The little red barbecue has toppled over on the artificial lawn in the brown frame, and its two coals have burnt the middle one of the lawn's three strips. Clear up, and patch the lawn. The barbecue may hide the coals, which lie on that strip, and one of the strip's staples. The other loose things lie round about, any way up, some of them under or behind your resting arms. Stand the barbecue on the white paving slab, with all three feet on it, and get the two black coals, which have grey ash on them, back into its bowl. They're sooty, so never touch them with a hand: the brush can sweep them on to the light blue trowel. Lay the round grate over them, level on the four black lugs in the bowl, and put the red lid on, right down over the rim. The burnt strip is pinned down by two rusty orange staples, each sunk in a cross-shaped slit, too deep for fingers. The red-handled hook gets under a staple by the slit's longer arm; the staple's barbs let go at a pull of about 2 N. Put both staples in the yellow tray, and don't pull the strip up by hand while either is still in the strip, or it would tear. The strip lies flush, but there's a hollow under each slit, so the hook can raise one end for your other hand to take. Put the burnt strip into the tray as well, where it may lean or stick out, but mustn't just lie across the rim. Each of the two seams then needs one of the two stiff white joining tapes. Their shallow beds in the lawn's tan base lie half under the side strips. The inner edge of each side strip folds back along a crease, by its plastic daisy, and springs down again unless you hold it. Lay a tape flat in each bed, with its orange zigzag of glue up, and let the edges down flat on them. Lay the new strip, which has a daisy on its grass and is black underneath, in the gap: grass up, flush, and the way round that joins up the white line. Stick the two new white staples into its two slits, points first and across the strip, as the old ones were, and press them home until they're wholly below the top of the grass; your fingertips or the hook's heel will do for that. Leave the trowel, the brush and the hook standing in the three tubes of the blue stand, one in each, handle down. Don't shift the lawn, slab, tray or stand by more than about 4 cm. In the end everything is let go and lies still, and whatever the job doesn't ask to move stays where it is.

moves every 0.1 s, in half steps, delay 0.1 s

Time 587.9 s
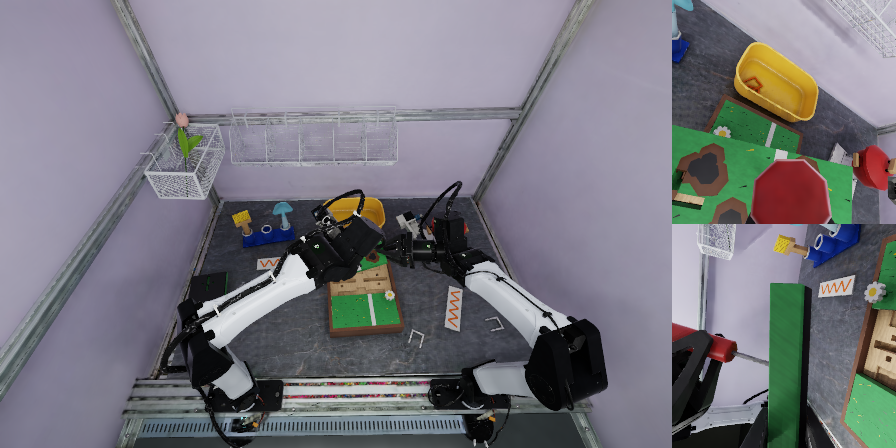C550 R527659354406528521531594515018 L507648359507556582581449528020

R504518502483510497490 L512494511520500525490
R504520502483510497490 L512492511521500524490
R504522502481510496490 L516494509520500523490
R504522502481510496490 L516494509520500523490
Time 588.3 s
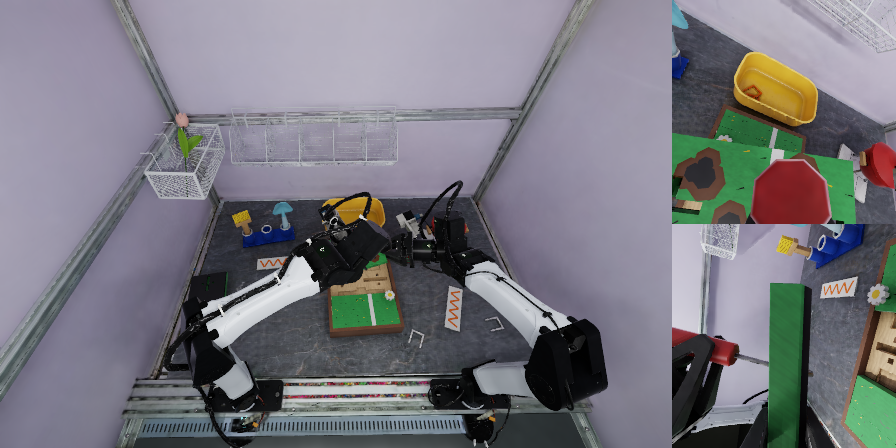C550 R526658354406527522531594516018 L508647359505553585587455522020

R504522502481510496490 L517494508521500520490
R504524502481510496490 L519496507520500518490
R504524502481510496490 L519496507518500516490
R504526502479510495490 L521498505517500515490
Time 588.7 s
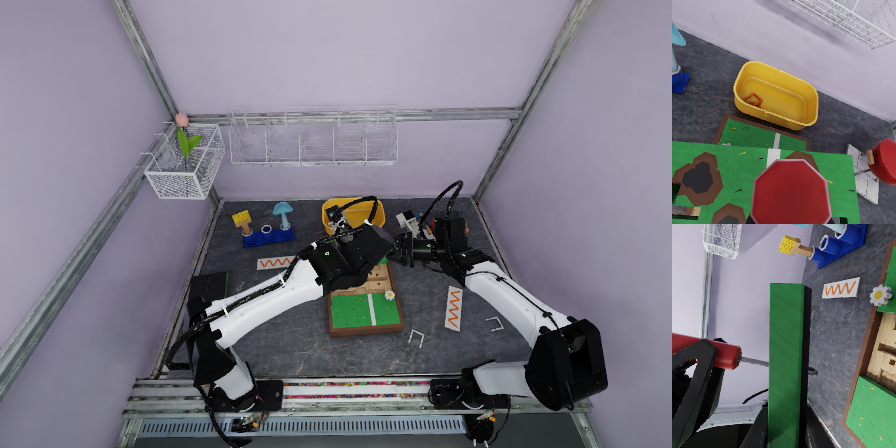C550 R526658354406526521530594517018 L510647358503549587591463518020

R507528503479512495490 L521500503515500512490
R507528503478512493490 L518500502514498507490
R507530503477512494490 L518500502512498504490
R506530505478514493490 L515498504513498501490
